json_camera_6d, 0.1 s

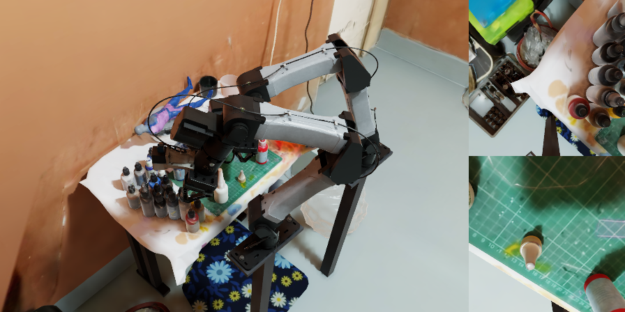R 26 -7 1233, -6 60 80, 4 -80 60, 39. L -104 73 993, -46 61 65, -1 -73 68, 59. Camera 1018, 0 -67 -74
{"right": {"position": [0.026, -0.007, 1.233], "rotation": [-0.998, -0.065, -0.027, 0.036, -0.796, 0.604], "gripper": 0.039}, "left": {"position": [-0.104, 0.073, 0.993], "rotation": [-0.889, -0.307, -0.339, -0.005, -0.734, 0.679], "gripper": 0.059}}

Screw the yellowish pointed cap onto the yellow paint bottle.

{"right": {"position": [0.021, 0.008, 1.235], "rotation": [-1.000, -0.015, -0.008, 0.006, -0.734, 0.679], "gripper": 0.040}, "left": {"position": [-0.104, 0.073, 0.993], "rotation": [-0.889, -0.307, -0.339, -0.007, -0.733, 0.680], "gripper": 0.060}}
